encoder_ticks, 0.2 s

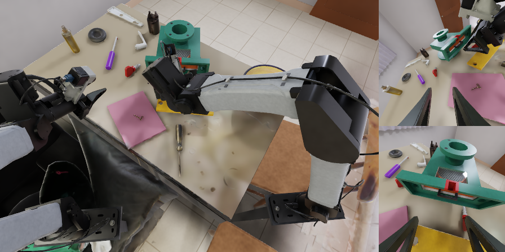R joints 53 119 83 -11 41 28, 400 38 115, 83 2 -55, 9 -99 11, 85. L joints 12 74 28 19 47 46, 345 257 161, 74 -60 -31, -67 -62 -40, 39. Camera -26 46 605, 46 -7 -89, -8 -100 4
2652,3407,2992,1926,2513,2368,85,2181,2890,2364,2261,2587,2571,39

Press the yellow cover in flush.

2623,3361,2972,1855,2405,2263,86,2181,2890,2364,2261,2587,2571,40
